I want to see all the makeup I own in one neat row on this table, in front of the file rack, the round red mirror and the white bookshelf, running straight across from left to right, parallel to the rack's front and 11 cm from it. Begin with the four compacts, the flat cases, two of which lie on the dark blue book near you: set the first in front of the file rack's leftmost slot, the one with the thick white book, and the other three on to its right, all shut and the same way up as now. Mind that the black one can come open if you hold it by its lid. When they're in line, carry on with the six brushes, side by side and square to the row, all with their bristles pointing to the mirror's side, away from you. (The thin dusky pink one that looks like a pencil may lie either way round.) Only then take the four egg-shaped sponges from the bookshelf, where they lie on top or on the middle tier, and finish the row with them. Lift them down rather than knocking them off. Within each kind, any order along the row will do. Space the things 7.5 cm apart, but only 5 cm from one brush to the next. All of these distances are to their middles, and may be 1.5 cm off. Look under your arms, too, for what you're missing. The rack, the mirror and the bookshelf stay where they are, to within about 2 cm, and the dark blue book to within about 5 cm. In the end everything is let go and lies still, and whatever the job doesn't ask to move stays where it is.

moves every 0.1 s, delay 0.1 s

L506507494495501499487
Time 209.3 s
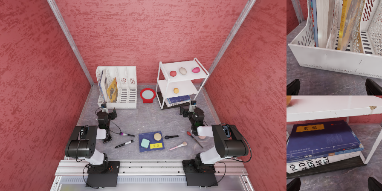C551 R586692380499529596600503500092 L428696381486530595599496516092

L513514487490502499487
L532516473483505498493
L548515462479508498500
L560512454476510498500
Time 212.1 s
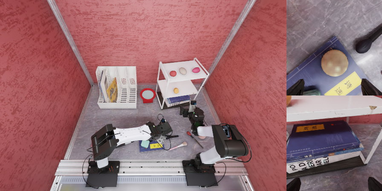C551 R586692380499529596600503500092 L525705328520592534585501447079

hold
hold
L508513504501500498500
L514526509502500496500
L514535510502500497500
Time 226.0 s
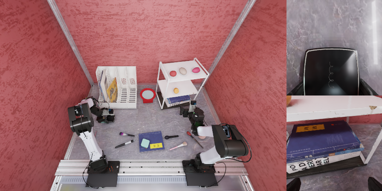C551 R586692380499529596600503500092 L433720366552585501501501400068

L501501497
hold
hold
hold
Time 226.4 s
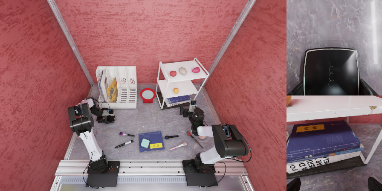C551 R586692380499529596600503500092 L433720366552585501500501400068

hold
R501508493495499500490 L500500499499499500517
R501515486489497500490 L500499499500499500517
R507520469481496500495 L501492496498499499513
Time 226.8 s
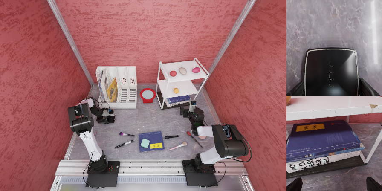C551 R586694379499533594600504500082 L433721366553585500500501400084

R511521455476495500500 L502484494497499499500
R515522442471494499500 L506465493
R514528434466492499500 L509447495500500501500
R514533427462491499500 L529446487504502504492
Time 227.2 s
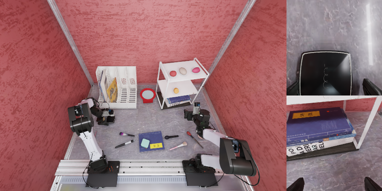C551 R593693367498549587600502501082 L434717362554584496500495400084

R514531425461490499500 L548452476506504506492
R515525421461489499500 L565470461503506506495
R516522417460488499500 L568484458502505505500
R517520418461489499500 L564492462502503506500
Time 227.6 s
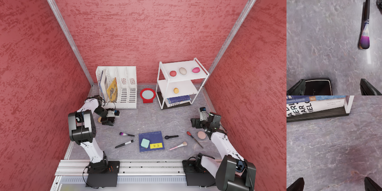C551 R604698348499574567600499502082 L454705350550586492489497401076

R517519420463489499500 L563493465504502506500
R510519440473491501500 L564491467506502506500
R504519458481494502500 L564490468506501505500
R496514476488495502500 L565491469506500504500
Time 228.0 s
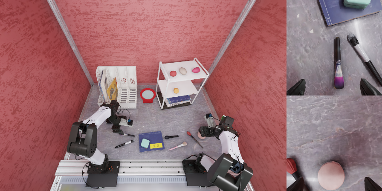C551 R611701332499589546600498505082 L473705334545588486478496403076

R495508485493496501500 L567491469506500504500
R495505489495498501500 L563493472507500502500
R496505491496498502500 L560494475507500501500
R496504491496499502500 L543498487507499499500
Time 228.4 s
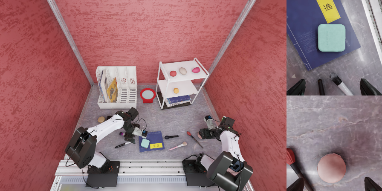C551 R611703330498591542600498509082 L494705318537591481466495406076

R496504491496499502500 L530502495506498499500
R496504493496500502500 L517501506506496498500
R497503495497500502500 L511500510505496498500
R498502497 L508497510505497497500
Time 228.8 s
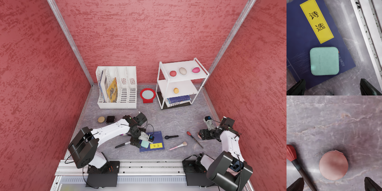C551 R611703328497592540600499510082 L501706313536592482464496407076

L507497509505497497500
L507497509505498497500
L507497509505498497500
L506496508504499498500
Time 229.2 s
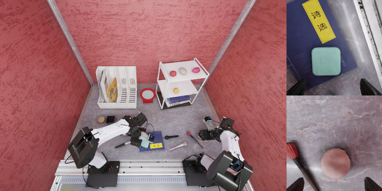C551 R610704327496592538600501510082 L502706314536592484466497406076

L505496505503499498500
L503497503
L502497502
L501497501
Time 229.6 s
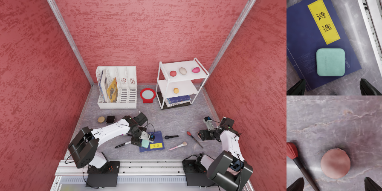C551 R610704327496592538600501510082 L503706315537592486467499406076

L501497501
L500497500
L500497500
L500497500
hold
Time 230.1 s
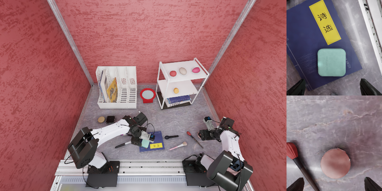C551 R610704327496592538600501510082 L503705316538592487467500406076

hold
hold
L509512502501499498500
L517525504502498497500
L516535501
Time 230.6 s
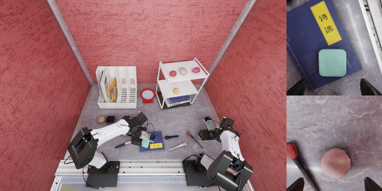C551 R610704327496592538600501510082 L504706316539591488467502406076

L511543497499499501500
L504535497
L502525498499499502500
L500516499
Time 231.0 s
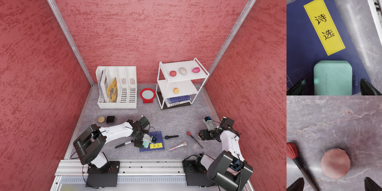C551 R610704327496592538600501510082 L507715315539591488467501406076

L499512498
L498511497
L496511496498500503500
L496511496498500503500
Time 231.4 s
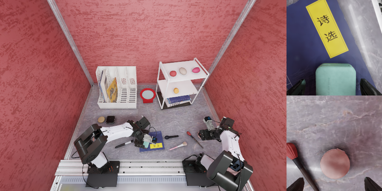C551 R610704327496592538600500510082 L508716316540591489468503405076

L495511496498500503500
L496510497498500503500
L497506498
L499502499
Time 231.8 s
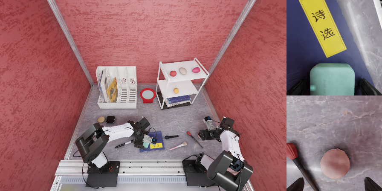C551 R610704328496592538600500510082 L507718315538591487468500405076

hold
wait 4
R504512506502500498500 L500501500500500500460
R507524512504500497500 L500500500500500500460
R505535510503500498500 L499500501501500500479
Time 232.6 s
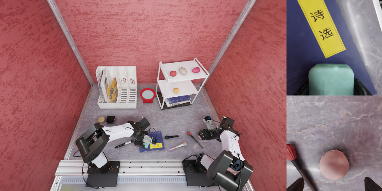C551 R611705329497592540600499510082 L507718314538592487468500405055

R500539506 L499500501500500500485
R498528504501500500500 L496492498499501501485
R497520502500500500500 L493484495498502503485
R497511502 L481471509499500502490
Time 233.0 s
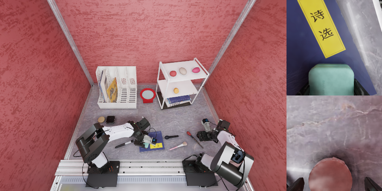C551 R612715330497592539600500509082 L507718314538592487468499405052

R496508499 L468458523500499500490
R495507497 L454459546502495497490
R494507495 L445467557503494496490
R494507494 L439480557501494496490
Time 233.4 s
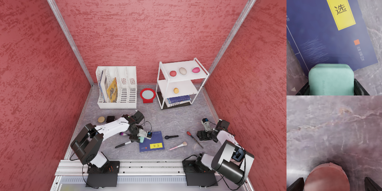C551 R612716331497591541600499509082 L495711325536593490476499403052

R493507494 L439486554500496497490
R495506495 L441489555499496496490
R497503497 L443488556500495496490
L445492558502494495490
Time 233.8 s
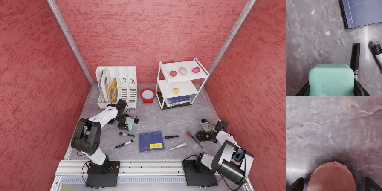C551 R611717330496592539600500510082 L473710346536593496491499400052

L447496558503494495490
L464513542503497495490
L479527528503499495490
L496526509501501495490
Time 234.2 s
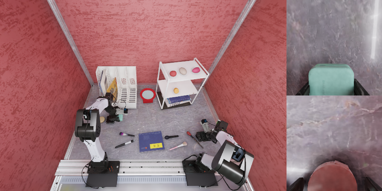C551 R611717330496592539600500509082 L454714365536593501502501400052

L504520502500502495490
L506507501501502495490
L506498502502502495490
L505497501501501495490
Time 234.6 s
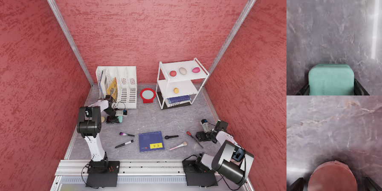C551 R611717330496592539600500509082 L453722365536593500502500400052

L505497500501501495490
L506497500500501496490
L506497500500501496490
L505496499500501496490
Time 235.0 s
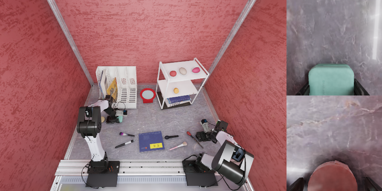C551 R611717330496592539600500509082 L454722366538593501501500400052

L503496499500501497490
L503497499
L501498499
L500498499
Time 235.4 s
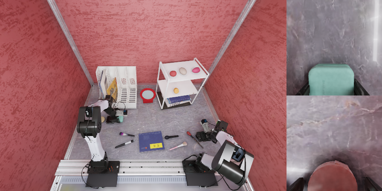C551 R611717330496592539600500509082 L455721366540592501500501400052

L499498499
hold
hold
L499498501
